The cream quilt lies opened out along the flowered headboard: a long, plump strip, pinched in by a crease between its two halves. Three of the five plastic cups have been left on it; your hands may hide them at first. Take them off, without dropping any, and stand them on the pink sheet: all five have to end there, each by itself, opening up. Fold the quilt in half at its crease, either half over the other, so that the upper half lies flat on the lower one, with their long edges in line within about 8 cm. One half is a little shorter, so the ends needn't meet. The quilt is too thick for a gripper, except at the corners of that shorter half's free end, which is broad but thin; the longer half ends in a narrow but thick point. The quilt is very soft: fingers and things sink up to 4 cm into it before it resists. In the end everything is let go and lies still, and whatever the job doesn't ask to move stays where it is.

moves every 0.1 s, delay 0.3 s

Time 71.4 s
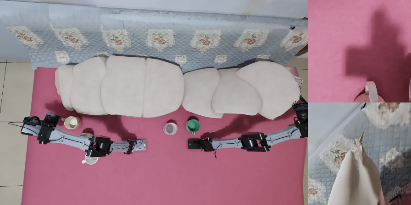C580 R719711302496512599577564495030 L367760258462589525535489593092

R484480511497501476490 L506507464501491493500
R480479512497500475490 L507510466501492493500
R478479512497500474490 L507514465501491492500
R475478513497499473490 L507518459501490490500
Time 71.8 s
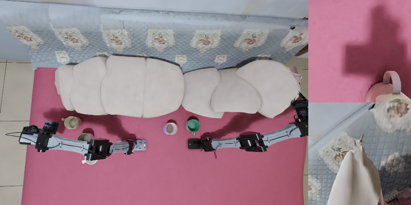C580 R712705305498515599585553494030 L369761246466592521526488596092

R480481511498499476490 L507517466501492491500
R478481510498499476490 L506521467500492491500
R475482510498500475490 L505525466500492490500
R471481511497500474490 L506529459500490488500
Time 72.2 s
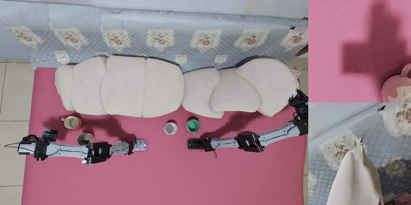C580 R704700308498518598592540494029 L370763235469593517516487598092

R476485509498499477490 L505525465500491490500
R478489509497500478490 L504522465500492492500
R478493510497500478490 L505520464499492493500
R475493511496500476490 L506523457499490491500
